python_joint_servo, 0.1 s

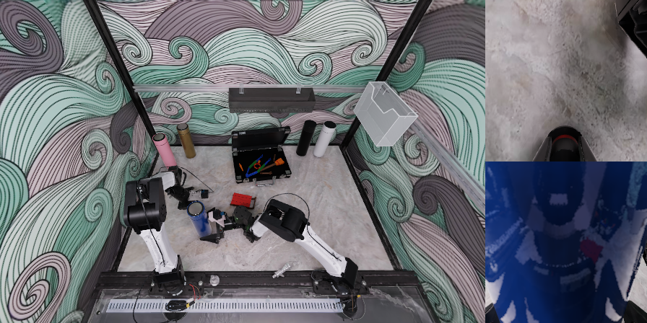R joints 60 148 72 75 -41 1, 205 230 47, -15 99 0, 99 15 -1, 98. L joints 8 111 66 -49 24 99, 322 280 21, 0 -42 -91, -100 1 -1, 22. Camera -131 56 876, 65 0 -76, 0 -100 -1
right.servo_j([1.040, 2.590, 1.263, 1.317, -0.710, 0.018])
right.gripper.move(0.098)
left.servo_j([0.135, 1.936, 1.148, -0.848, 0.426, 1.729])
left.gripper.move(0.022)

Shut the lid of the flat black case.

right.servo_j([1.040, 2.590, 1.263, 1.318, -0.710, 0.018])
left.gripper.move(0.015)
